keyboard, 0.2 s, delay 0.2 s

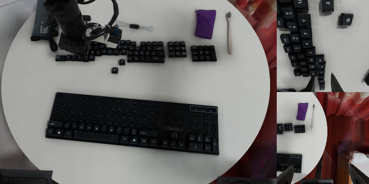R 349 240 243, -1 89 46, 100 3 -4, 92. L -163 486 352, 0 100 1, -5 1 -100, 25. Camera 535, -2 91 42, 100 2 0

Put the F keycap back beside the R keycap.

L> r1 s1 x1
